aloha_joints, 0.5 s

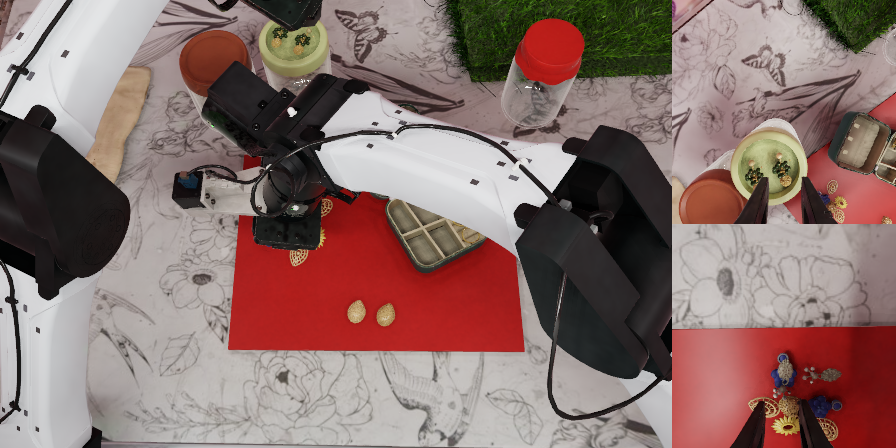R joints 53 132 107 -51 -8 -35, 278 113 48, 1 29 -96, 100 0 1, 25. L joints -25 130 135 -73 5 12, 466 78 188, 30 -23 -93, -62 -79 0, 24. Camera -1 4 720, 39 6 -92, 2 -100 -6
[-0.442, 2.270, 2.351, -1.279, 0.085, 0.218, 0.25, 0.925, 2.299, 1.864, -0.889, -0.145, -0.605, 0.27]

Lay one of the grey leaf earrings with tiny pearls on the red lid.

[-0.442, 2.270, 2.351, -1.279, 0.085, 0.218, 0.25, 0.924, 2.345, 1.876, -0.887, -0.146, -0.606, 0.27]
